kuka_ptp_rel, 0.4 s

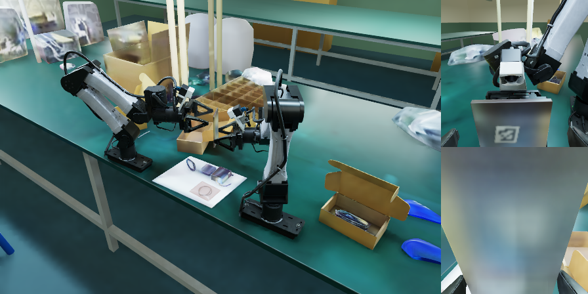R joints 32 86 25 30 -78 -28, 140 -28 160, -37 92 -10, 93 37 -2, 74. L joints -68 51 11 42 0 1, 123 11 233, 38 -93 3, -93 -38 -1, 91. Camera -732 -579 785, 71 44 -55, 53 -85 0

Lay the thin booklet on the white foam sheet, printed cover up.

R: PTP_REL {A1 0.00, A2 0.00, A3 0.00, A4 0.15, A5 0.00, A6 0.00}
R: GRIP(69.4)
L: PTP_REL {A1 0.07, A2 6.88, A3 1.47, A4 5.46, A5 0.07, A6 -0.10}
L: GRIP(91.7)
